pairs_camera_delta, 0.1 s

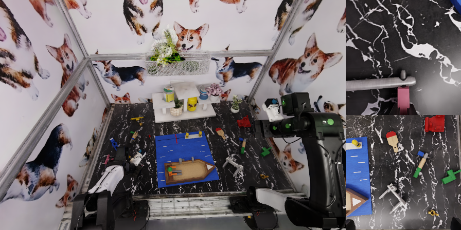R 381 64 628, -1 18 98, 100 -3 1, 90. L -196 311 858, 25 34 91, 86 35 -37, 9. Camera 863, -2 -66 -75

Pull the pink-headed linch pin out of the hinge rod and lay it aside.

R: position x=+0 y=+0 z=+0 grip=+1 | L: position x=-4 y=-7 z=-3 rotation rx=-8.0 ry=-5.3 rz=+2.3 grip=-9
